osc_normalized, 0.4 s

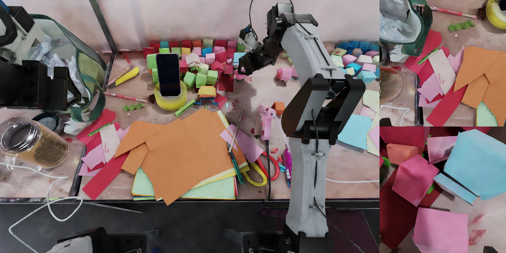R 585 -207 74, 36 23 -91, 52 -85 -1, 65. L 274 273 303, 44 0 -90, -1 -100 -1, 92. Camera 67 18 571, 47 -1 -88, 0 -100 1

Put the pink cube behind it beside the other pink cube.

[0.045, 0.029, -0.120, 0.011, 0.000, -0.007, -0.41, 0.000, 0.000, 0.000, 0.000, 0.000, 0.000, -1.00]
